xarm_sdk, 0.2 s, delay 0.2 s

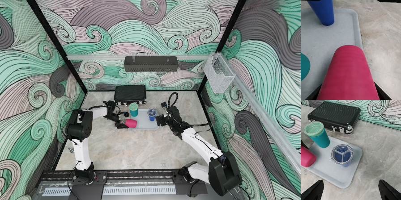R 342 -148 182, 74 33 -58, 41 -91 0, 88. L 360 107 42, -5 -76 -65, -100 5 3, 74. Camera -122 -56 898, 64 -2 -77, -1 -100 1
right.set_servo_cartesian([342.4, -148.0, 182.0, 179.7, -54.4, 24.5])
right.set_gripper_position(812)
left.set_servo_cartesian([360.1, 107.1, 42.2, 177.7, -49.7, -91.1])
left.set_gripper_position(678)

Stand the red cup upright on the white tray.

right.set_servo_cartesian([342.3, -147.9, 181.9, 179.8, -54.3, 24.5])
right.set_gripper_position(819)
left.set_servo_cartesian([356.3, 111.3, 69.4, 180.9, -45.0, -97.1])
left.set_gripper_position(613)
